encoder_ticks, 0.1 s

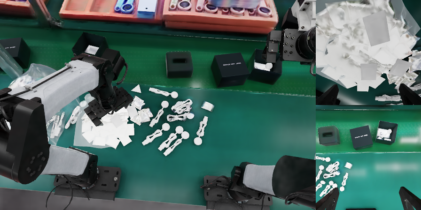R joints -14 77 98 -84 -6 -12, 275 -276 317, 47 0 -88, 0 -100 0, 95. L joints -14 78 47 -59 1 -59, 201 179 70, 0 -1 -100, 71 -71 0, 95. Camera -104 2 717, 48 4 -88, 9 -100 0
1891,2922,3159,1097,1976,1911,95,1889,2935,2581,1380,2054,1378,95

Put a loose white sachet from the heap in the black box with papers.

1891,2922,3159,1097,1976,1911,95,1889,2933,2579,1373,2054,1378,95
